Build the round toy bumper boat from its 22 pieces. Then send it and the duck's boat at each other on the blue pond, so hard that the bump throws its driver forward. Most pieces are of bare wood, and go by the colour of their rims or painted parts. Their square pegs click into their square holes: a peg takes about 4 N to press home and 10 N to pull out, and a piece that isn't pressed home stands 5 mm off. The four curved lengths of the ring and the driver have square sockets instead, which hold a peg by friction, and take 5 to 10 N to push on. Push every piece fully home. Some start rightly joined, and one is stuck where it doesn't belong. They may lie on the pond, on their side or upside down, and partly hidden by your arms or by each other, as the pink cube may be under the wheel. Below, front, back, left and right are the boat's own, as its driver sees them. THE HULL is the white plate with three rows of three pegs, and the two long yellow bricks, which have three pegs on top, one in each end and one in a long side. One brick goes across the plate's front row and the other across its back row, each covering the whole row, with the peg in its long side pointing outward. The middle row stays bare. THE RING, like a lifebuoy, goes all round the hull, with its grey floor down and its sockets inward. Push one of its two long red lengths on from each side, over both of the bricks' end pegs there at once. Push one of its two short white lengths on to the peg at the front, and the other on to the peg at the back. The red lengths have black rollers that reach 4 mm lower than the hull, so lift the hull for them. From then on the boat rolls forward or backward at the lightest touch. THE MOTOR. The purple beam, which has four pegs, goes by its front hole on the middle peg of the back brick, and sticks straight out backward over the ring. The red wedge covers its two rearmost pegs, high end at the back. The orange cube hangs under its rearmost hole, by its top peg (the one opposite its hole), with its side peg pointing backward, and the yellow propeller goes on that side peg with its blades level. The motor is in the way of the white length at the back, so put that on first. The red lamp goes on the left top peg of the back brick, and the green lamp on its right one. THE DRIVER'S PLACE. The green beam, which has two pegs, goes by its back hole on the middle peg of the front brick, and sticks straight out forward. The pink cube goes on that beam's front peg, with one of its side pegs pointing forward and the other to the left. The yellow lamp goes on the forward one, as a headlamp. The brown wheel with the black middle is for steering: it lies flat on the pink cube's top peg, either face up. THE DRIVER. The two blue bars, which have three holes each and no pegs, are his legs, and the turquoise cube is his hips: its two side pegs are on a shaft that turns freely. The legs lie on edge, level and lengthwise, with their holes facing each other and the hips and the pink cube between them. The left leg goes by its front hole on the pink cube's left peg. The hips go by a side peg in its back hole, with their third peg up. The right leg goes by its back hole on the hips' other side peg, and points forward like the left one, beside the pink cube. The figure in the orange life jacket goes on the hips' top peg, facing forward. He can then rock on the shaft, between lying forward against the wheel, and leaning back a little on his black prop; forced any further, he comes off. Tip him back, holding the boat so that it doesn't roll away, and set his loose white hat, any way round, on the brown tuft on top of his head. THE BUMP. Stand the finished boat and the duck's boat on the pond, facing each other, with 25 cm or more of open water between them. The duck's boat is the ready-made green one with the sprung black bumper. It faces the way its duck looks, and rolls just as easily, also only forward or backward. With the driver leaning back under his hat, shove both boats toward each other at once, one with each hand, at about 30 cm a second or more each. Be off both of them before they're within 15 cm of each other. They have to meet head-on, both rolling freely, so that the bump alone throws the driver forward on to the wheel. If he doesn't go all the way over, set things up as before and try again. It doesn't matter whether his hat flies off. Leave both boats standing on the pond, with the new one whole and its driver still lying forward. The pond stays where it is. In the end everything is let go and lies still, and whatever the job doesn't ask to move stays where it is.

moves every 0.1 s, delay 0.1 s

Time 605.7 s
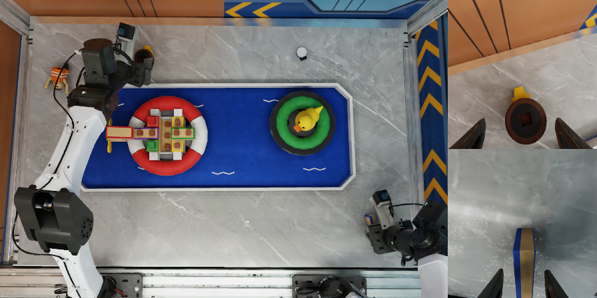C585 R600713214498600499597502524042 L440702333523570568595499469077

R500505502502499499500 L506527504496501500500
R499501504 L504524501496502500500
R499500503 L504523500496501500500
R499500503 L504523500497501500500
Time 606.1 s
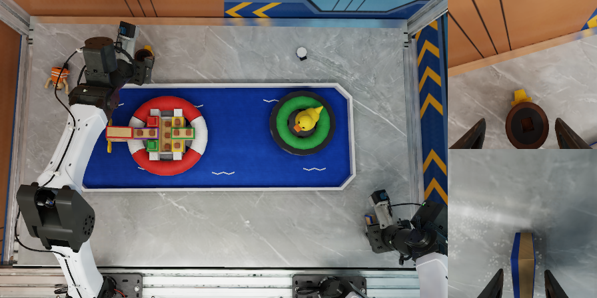C585 R600714214498600499597502524042 L440702334523570567595499469077

R500500502 L505523500497501500500
L504523500497501500500
L505523500497501500500
L505523500497501500500
R499500502 L505523500497501500500
L504523500497501500500
L505522500497501500500
L504521501497501500500
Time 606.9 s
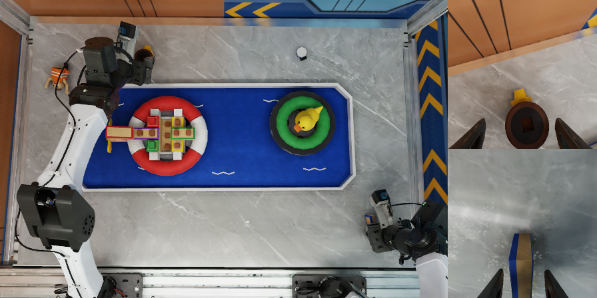C585 R600714214499600500597501524042 L440703334523571567595499469077

L503519501
L503518501
L503517501
L504516501
